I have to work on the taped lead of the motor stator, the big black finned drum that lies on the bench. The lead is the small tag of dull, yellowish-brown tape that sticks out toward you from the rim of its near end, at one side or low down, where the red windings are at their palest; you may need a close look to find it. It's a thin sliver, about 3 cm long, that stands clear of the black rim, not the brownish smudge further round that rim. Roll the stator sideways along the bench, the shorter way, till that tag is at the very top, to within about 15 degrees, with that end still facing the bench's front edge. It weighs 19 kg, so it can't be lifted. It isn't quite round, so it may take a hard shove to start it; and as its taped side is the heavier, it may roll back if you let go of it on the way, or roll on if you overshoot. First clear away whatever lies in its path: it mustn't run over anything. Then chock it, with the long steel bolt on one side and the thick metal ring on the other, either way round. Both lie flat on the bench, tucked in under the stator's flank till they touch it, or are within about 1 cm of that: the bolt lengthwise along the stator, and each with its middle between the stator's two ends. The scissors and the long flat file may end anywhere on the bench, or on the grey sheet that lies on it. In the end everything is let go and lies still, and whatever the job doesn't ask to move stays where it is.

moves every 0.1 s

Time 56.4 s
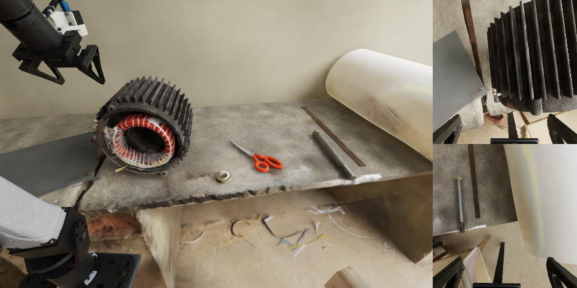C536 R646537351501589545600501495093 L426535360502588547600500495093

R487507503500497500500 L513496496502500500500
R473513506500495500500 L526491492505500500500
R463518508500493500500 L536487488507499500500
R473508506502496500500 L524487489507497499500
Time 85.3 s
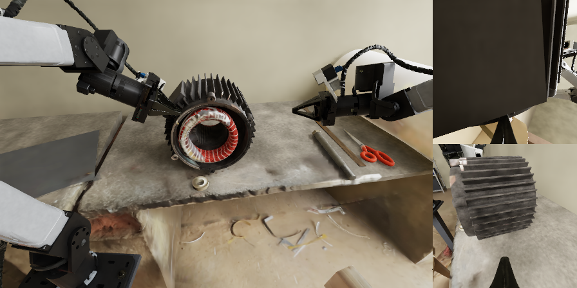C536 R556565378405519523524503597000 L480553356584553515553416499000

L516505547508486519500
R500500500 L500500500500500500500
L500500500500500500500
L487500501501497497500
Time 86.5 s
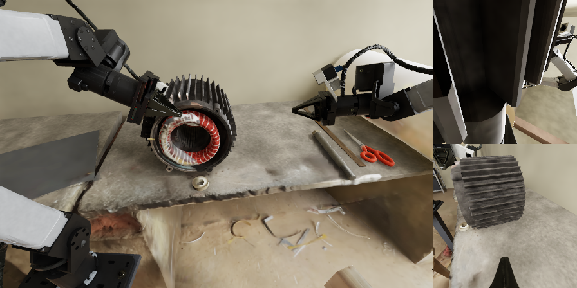C536 R556565378405519523524503597000 L482550348586550505550414507000

L498511521507497505500
L498510518506497505500
L498509516505496505500
L497509515504496505500
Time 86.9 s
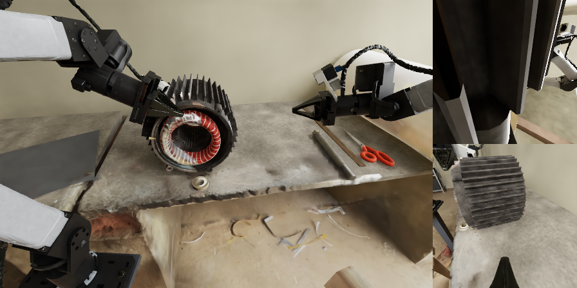C536 R556565378405519523524503597000 L482551349586551505550414504000

L496509515504495505500
L496508514503496504500
L496505510502496503500
L496504508502497503500
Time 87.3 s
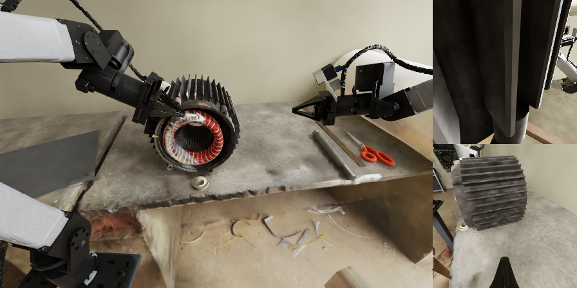C536 R556565378405519523524503597000 L482552351585552507552414503000

L496503506501497503500
L497503506502498502500
L498502506502498502500
L498502506502498502500
R498501503 L492492498502498502500
R496501507501500500500 L486482490502498502500
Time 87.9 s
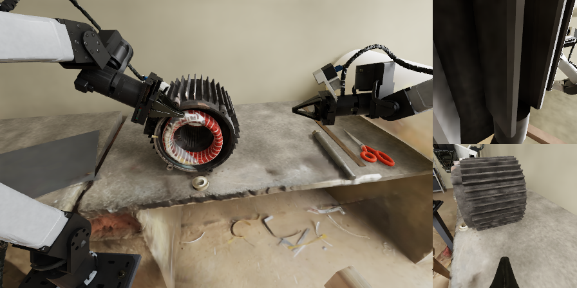C536 R556564379405519524524502597000 L481553351584553508553415504000

R494502510 L473476490507498502500
R494505510 L464468493514499501500
R496506507 L470466496518502500500
R498505504 L473466502526505500500
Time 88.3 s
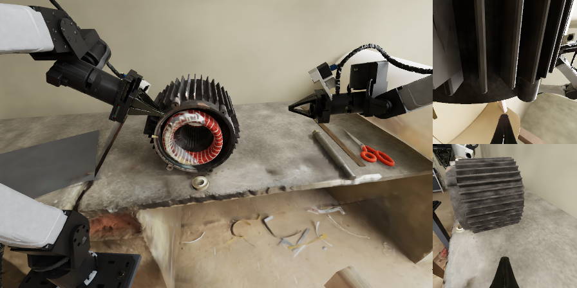C536 R554565382405519523524502597000 L470551350581557513557418508000

R499504502 L473468507531506500500
R499503501 L470472515536505500500
R499503501 L471473520539505500500
R500504501 L474476523541507501500
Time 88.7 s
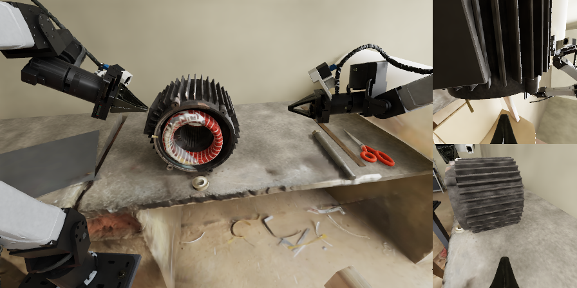C536 R554565382405519523524502597000 L459549355579556526560420492000

R500503501 L475480526541507502500
R500502501 L475487528541507504500
L475491529540506505500
L474494529541506507500
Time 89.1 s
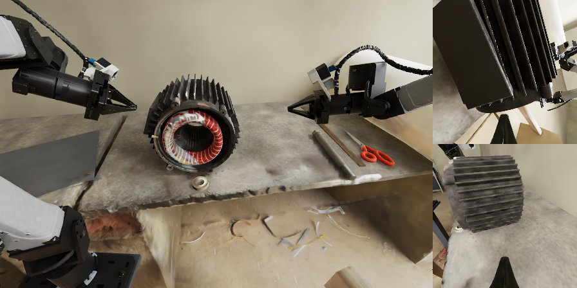C536 R554565382405519524524502597000 L450552362576551539563428472000

L474494529542506508500
L474497528542507510500
L475499528542508511500
L477503526542508513500
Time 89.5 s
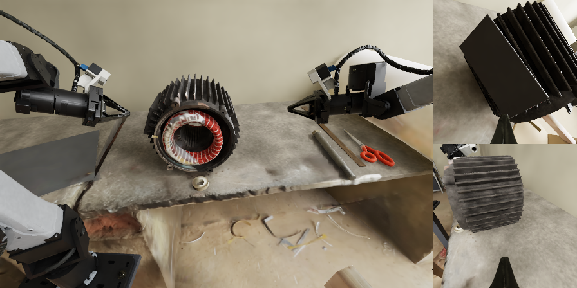C536 R554565382405519524524502597000 L441560368573546550568442455000

L479506525542509514500
L484510524541509515500
L487511525541509516500
L493510523539509516500
